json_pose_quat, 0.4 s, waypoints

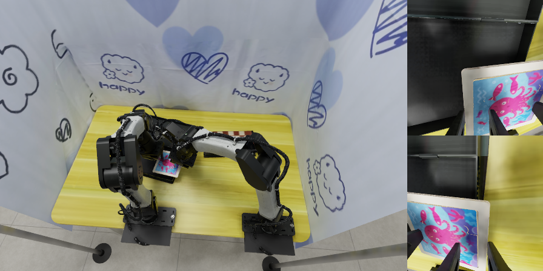R 208 140 68, 4 28 -96, -20 -94 -28, 30. L 225 230 65, -7 -27 -96, -16 -95 28, 26. Camera -185 24 889, 55 2 -83, 7 -100 2
{"right": {"position": [0.208, 0.140, 0.068], "rotation": [0.142, -0.984, 0.103, -0.006], "gripper": 0.030}, "left": {"position": [0.225, 0.230, 0.065], "rotation": [0.139, 0.986, -0.085, -0.025], "gripper": 0.026}}

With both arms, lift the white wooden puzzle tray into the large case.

{"right": {"position": [0.222, 0.196, 0.069], "rotation": [0.158, -0.982, 0.107, -0.013], "gripper": 0.029}, "left": {"position": [0.233, 0.271, 0.067], "rotation": [0.160, 0.981, -0.104, -0.023], "gripper": 0.027}}
